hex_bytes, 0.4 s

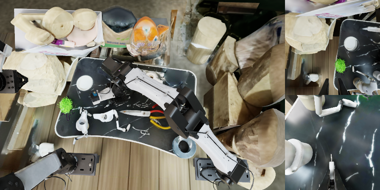R -164 698 200, -48 81 -32, -45 8 89, 9. L -414 474 218, 3 89 45, 100 -1 -4, 17. Camera 712, -2 95 32, 100 3 0

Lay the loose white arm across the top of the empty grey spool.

9197AE4E07E18127EAFFF800800800800800800D30
